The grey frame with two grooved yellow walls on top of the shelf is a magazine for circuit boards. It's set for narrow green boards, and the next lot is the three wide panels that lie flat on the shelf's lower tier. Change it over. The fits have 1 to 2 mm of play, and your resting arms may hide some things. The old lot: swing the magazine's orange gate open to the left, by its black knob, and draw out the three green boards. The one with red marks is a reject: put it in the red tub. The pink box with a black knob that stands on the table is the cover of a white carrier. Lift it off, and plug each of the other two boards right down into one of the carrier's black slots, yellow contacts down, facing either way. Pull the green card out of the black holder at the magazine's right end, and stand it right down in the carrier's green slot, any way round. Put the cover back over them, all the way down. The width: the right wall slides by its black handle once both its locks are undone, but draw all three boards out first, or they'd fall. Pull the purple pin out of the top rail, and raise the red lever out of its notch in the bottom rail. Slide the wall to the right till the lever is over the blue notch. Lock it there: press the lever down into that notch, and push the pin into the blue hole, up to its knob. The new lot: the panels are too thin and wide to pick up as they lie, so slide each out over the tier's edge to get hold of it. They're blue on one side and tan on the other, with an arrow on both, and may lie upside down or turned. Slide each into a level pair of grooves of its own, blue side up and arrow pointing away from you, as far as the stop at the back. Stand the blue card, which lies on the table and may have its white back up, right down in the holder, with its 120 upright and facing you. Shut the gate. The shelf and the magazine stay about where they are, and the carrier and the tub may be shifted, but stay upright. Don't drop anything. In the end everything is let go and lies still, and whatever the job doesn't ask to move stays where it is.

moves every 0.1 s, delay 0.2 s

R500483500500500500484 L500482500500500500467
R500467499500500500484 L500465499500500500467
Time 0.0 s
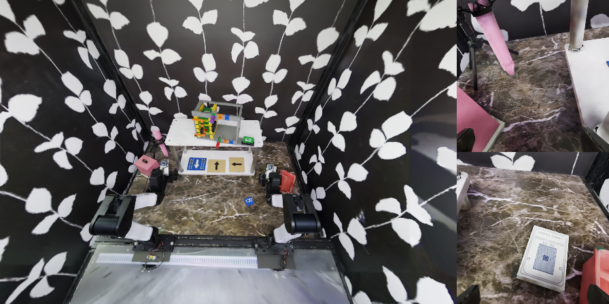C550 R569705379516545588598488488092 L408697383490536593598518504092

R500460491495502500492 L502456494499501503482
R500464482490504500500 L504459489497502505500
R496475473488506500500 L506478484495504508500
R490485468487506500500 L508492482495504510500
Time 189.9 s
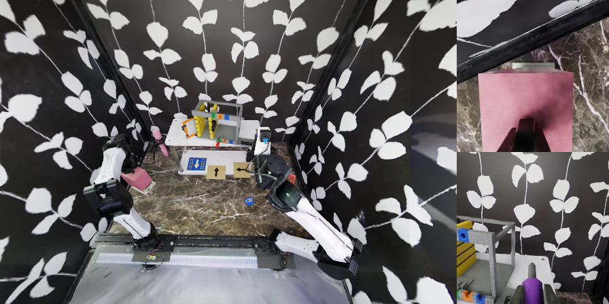C550 R530596354500491600600495499018 L366681366469594510542504591014

R494490494504492506490 L501506500504501499490
R494489494505492506490 L500505501504501499490
R495488494505492506490 L500505501504501499490
R495488494505492506490 L500504501504501499490
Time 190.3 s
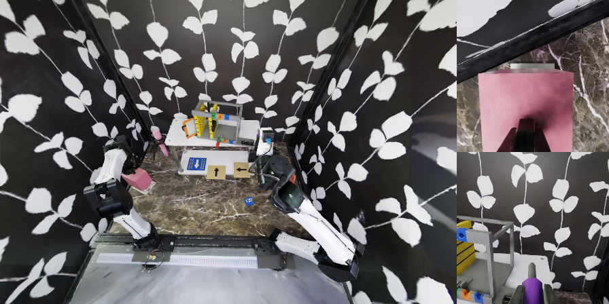C550 R531596354499491600600495500018 L366683366468594511542504591014

R496488494505494505490 L501504501504501499490
R498490495504495505490 L501502500503501499490
R498493497503497503490 L501499500504501499490
R498496499 L501498500504501499490
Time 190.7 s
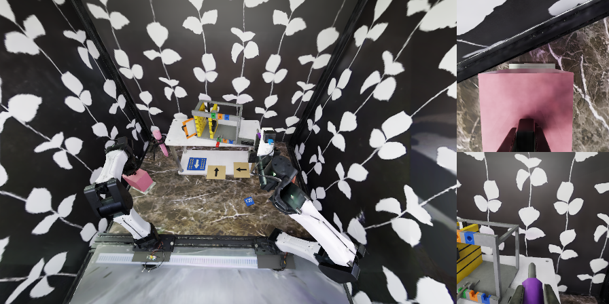C550 R530594352495489599600498505018 L366686366468594511542503591014

L501498500503501499490
L501498499503501499490
L501498499503501499490
L501498499503501499490
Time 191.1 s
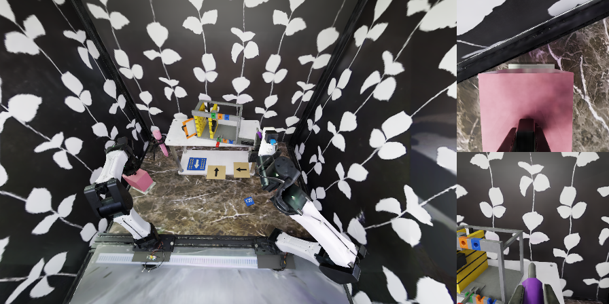C550 R530593352493486599600501508018 L366686367468594512542503591014

hold
hold
hold
hold
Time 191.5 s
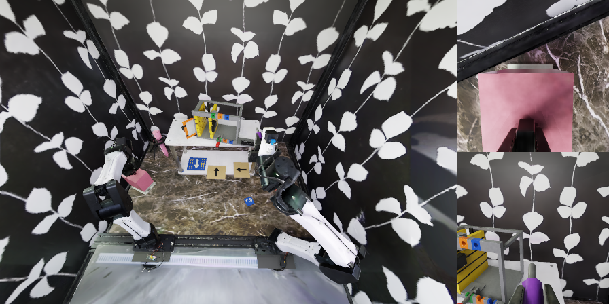C550 R530593352493486599600501508018 L366685366469594514542500591014

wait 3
L500502500
L500504500
L500505500
L500505500
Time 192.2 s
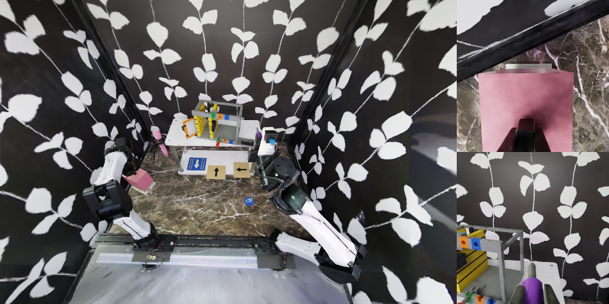C550 R530593352493486599600501508018 L366685367469594515543500590014

L500505500
L500505501
L500506500
L500507500
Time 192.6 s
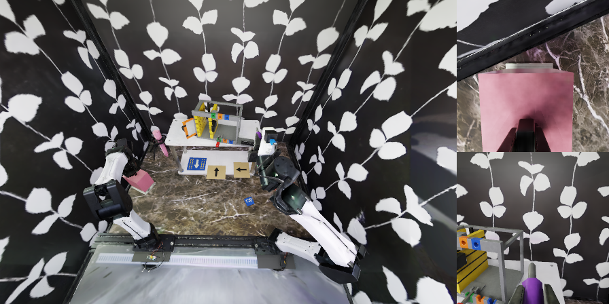C550 R530593352493486599600501508018 L366687366469594514543500590014

L501506500
L501506500
L501507500
L501506500
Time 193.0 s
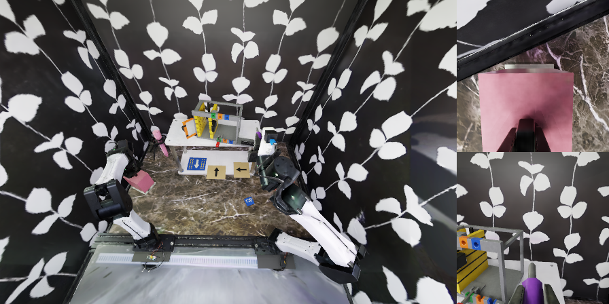C550 R530593352493486599600501508018 L366689366469594515542500591014

L501504500
L501502500
L501502501
L501502501
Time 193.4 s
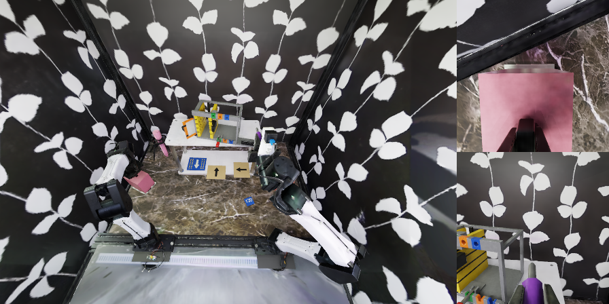C550 R530593352493487599600500508018 L366690366469594515542500591014

L501502501
L501502501
L501502500
L501502500
L501502501
L501502501
L501502501
L500502500
L500502500
L500502500499500499527
L501502500500500499527
L501502500499500499521
L501502499
L501502498
L501502498
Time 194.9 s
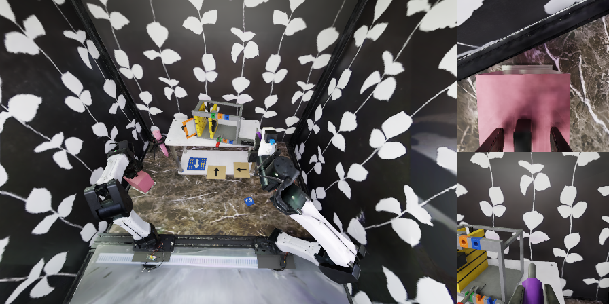C550 R530593352493487599600500508018 L366690367469594516543499591039

L504491496
L508478495
L511468494500501500500
L514463494
